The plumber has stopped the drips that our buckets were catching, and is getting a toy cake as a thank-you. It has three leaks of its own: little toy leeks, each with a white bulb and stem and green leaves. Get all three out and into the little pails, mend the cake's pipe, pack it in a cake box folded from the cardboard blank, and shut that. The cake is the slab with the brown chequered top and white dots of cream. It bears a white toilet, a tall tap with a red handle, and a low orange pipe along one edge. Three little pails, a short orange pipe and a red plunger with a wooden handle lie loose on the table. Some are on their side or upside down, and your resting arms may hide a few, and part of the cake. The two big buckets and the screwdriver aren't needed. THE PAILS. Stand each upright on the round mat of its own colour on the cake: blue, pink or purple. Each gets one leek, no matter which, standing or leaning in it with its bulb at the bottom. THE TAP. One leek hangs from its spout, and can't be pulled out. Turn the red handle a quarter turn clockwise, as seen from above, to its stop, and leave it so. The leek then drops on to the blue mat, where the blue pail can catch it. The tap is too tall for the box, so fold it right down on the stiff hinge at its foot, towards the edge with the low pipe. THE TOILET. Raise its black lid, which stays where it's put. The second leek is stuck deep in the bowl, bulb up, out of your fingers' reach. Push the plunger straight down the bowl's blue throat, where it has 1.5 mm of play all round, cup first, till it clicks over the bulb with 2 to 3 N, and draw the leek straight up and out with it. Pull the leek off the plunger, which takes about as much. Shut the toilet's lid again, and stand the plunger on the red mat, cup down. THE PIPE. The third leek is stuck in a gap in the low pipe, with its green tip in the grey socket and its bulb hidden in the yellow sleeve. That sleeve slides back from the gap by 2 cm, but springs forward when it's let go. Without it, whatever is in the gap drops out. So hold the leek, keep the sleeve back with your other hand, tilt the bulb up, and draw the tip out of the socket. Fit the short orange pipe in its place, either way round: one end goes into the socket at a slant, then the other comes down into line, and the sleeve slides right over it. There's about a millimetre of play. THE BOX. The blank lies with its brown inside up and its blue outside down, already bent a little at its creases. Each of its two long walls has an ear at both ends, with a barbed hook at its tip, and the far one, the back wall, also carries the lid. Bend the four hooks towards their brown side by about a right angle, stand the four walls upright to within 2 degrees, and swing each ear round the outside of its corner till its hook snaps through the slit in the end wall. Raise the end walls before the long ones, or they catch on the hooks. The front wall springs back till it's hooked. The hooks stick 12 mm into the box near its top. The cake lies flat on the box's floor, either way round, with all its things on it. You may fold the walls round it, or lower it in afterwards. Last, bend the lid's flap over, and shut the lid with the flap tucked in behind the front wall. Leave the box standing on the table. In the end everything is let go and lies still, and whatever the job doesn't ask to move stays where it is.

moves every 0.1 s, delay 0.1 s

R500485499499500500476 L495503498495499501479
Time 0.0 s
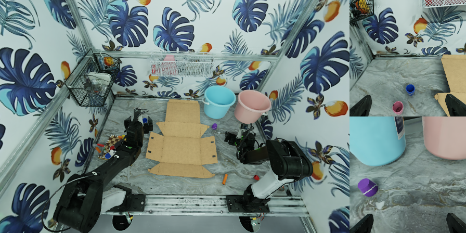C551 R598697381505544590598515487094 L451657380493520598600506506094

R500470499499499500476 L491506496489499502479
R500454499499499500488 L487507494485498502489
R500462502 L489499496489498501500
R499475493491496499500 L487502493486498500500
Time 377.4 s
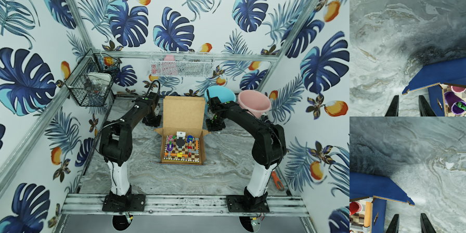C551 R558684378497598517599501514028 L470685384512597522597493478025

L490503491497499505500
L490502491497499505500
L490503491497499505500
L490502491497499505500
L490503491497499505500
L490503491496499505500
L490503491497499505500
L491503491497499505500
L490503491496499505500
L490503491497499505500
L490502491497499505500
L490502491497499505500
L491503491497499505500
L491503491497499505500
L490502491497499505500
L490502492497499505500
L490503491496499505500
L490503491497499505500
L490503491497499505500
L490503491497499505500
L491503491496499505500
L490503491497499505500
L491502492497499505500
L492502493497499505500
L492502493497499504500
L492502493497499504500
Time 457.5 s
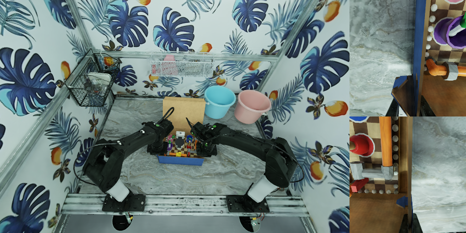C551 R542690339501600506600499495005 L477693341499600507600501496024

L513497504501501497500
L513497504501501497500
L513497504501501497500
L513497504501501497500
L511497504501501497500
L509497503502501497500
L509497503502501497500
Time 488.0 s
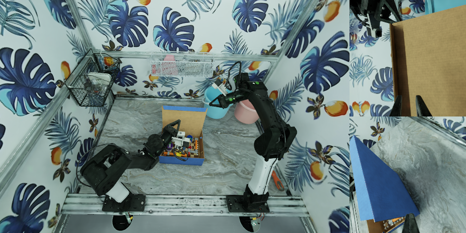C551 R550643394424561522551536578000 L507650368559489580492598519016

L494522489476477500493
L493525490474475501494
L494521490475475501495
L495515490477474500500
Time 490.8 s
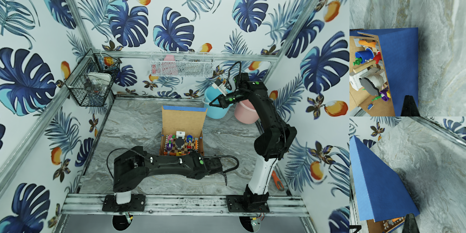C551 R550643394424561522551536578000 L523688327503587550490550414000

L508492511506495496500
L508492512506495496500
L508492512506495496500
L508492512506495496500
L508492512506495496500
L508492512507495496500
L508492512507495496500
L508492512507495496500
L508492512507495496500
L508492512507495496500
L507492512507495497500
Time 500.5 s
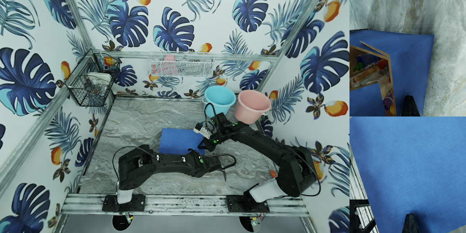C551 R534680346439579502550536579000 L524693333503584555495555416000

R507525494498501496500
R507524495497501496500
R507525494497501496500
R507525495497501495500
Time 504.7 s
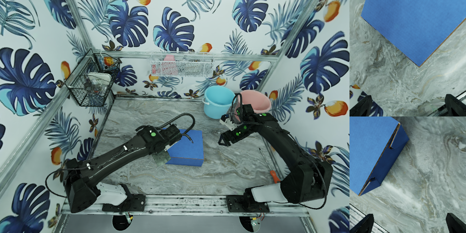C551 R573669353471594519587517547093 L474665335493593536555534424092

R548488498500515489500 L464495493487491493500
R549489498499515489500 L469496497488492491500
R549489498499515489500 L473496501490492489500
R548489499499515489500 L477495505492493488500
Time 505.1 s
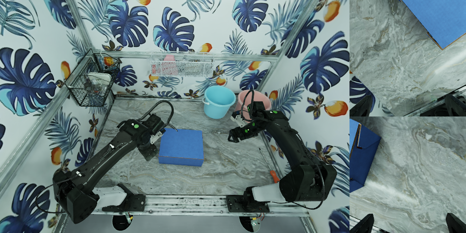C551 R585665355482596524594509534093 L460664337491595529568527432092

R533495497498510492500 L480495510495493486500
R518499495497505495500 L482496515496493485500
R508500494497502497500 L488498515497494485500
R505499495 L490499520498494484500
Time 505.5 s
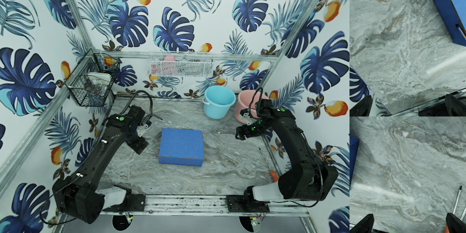C551 R594664356491597525597502525093 L448664342494597524581519444092

R504498495 L492499521499494484500
R503499495 L493498522500494484500
R503499496 L502496515501498487500
R503499496 L505496512501500487500
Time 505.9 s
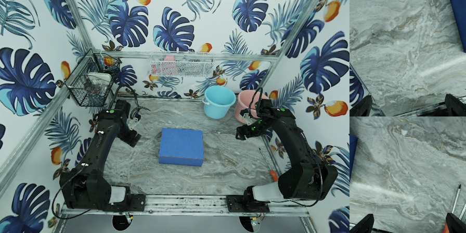C551 R595664356492597524597502525093 L439665349498597522589512456092

R503499496 L506495511501500488500
R504499496 L503496511501498488500
R504499496 L504496510501499489500
R503499496 L507496508501500490500
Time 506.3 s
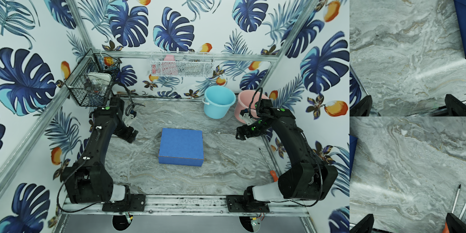C551 R595664356492597524597501525093 L435666353502597522592507462092

R503499496 L508495507501501490500
R503499496 L508495507502501490500
R503499496 L508495506501500490500
R503499496 L508495506501500491500
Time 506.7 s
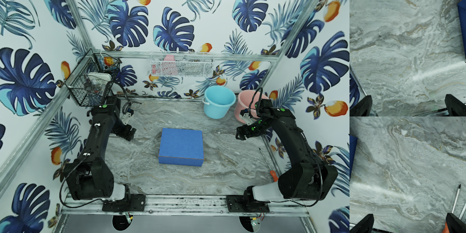C551 R595664356492597524597501525093 L433666355504597523594504465092

R503499496 L510495505501501491500
R503499496 L511496503501502492500
R503499496 L513495501502503492500
R504499496 L514495501502503493500
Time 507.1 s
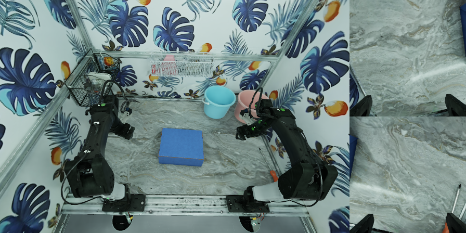C551 R595664356493597524597501525093 L432666357505597523594503467092

R503499496 L513495500502503493500
R502498497 L513495500501503493500
R502498498 L513495499501503493500
R502498498 L513495499501503493500
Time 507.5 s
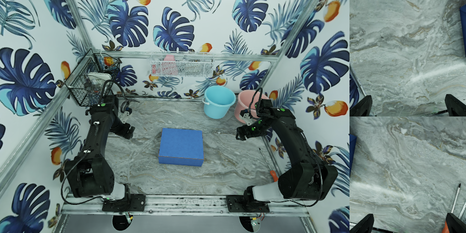C551 R595664355493597523597501525093 L432666357505597523594503467092

R502498498 L513495499501503493500
R502498498 L513495499501503493500
R502498498 L513495499501503493500
R502498498 L512496499501503493500
R502498498 L510496498501503495500
R502498499 L507498498500502497500
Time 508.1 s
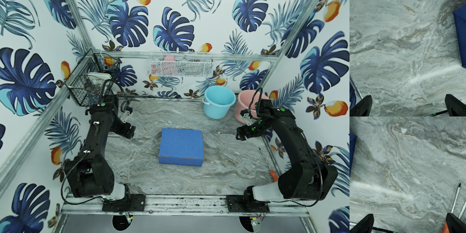C551 R595664355493597523597501525093 L434665357509597524594500466092

R501498499 L505498497
R501498499 L504498497
R500498500 L504498497
L504498497
R500498500 L504498497
R500498500 L503498498
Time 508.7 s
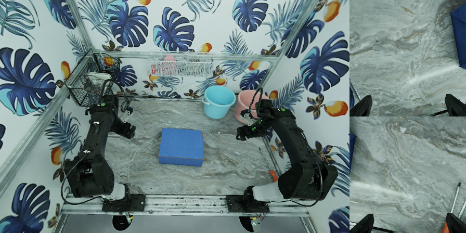C551 R595664355493597523597501524093 L434665357510596524594499465092

R500498500 L502498498
R500498500 L501498499
L501499499
hold
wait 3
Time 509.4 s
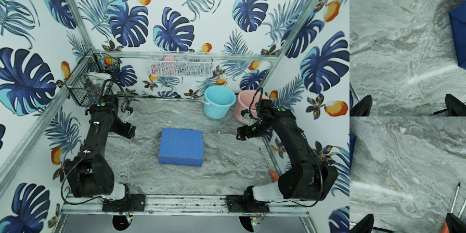C551 R595664355493597523597501524093 L435665357511596524594498465092

hold
hold
hold
hold
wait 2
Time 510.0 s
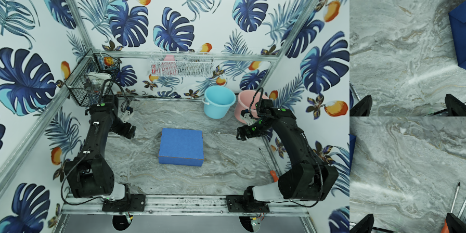C551 R595663355493597523597501524093 L435664357511596524594498465092

hold
hold
hold
hold
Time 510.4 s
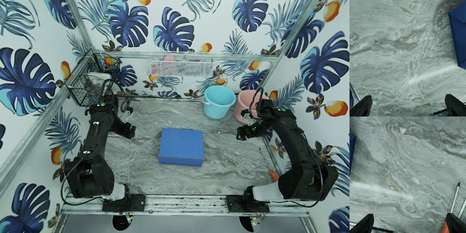C551 R595663355493597523597501524093 L435664357511596524594498465092

hold
hold
hold
hold
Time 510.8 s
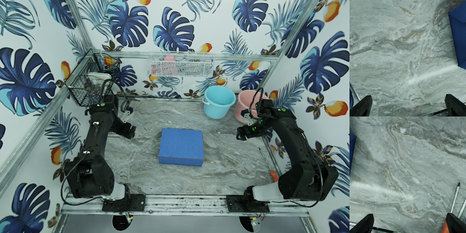C551 R595663355493597523597501524093 L435664357511596524594498465092

done
